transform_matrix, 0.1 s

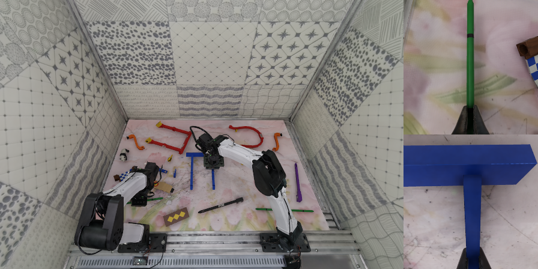R 344 -8 39, 12 1 -99, 1 -100 -1, 12. L 163 372 40, -7 51 -86, 99 15 1, 8. Camera -118 57 881, 64 -1 -77, 0 -100 0
right matrix: 0.993 0.010 0.116 0.344 0.009 -1.000 0.007 -0.008 0.116 -0.006 -0.993 0.039; gripper: 0.012
left matrix: -0.128 0.989 -0.069 0.163 0.849 0.145 0.508 0.372 0.513 0.006 -0.858 0.040; gripper: 0.008

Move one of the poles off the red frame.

right matrix: 0.993 0.007 0.115 0.345 0.006 -1.000 0.004 -0.009 0.115 -0.003 -0.993 0.027; gripper: 0.000
left matrix: -0.123 0.990 -0.065 0.162 0.867 0.139 0.478 0.369 0.483 0.002 -0.876 0.027; gripper: 0.000
